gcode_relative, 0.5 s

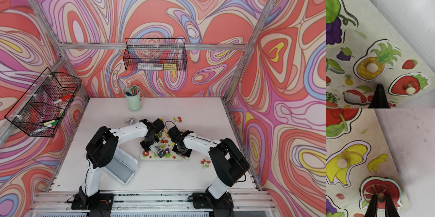R 255 -172 28, 19 -11 -98, -42 -91 2, 13. L 286 24 24, 1 -1 -100, -66 75 -1, 0. Camera -127 -48 895, 65 -1 -76, -1 -100 0

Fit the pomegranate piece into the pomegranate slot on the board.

T1 G91 G1 X1.3 Y4.6 Z-2.0 A0.3 B-0.3 C-0.1 S12.9
